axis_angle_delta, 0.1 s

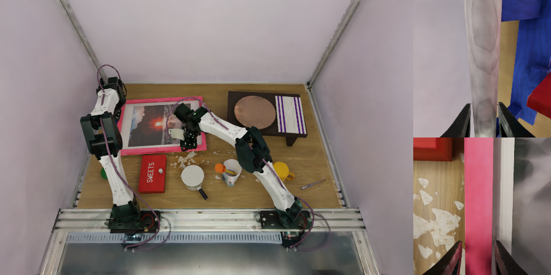R 313 120 45, -7 36 -93, 100 7 -5, 21. L 430 502 93, -3 65 -76, -2 -76 -65, 16. Camera -173 16 950, 51 0 -86, 0 -100 0

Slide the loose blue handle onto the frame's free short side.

right position: 0.2 0.1 -0.1; rotation: 0.00 -0.10 -1.00 1.5; gripper: 1.0
left position: 0.2 -0.1 0.7; rotation: 0.89 -0.41 0.20 2.6; gripper: 0.0
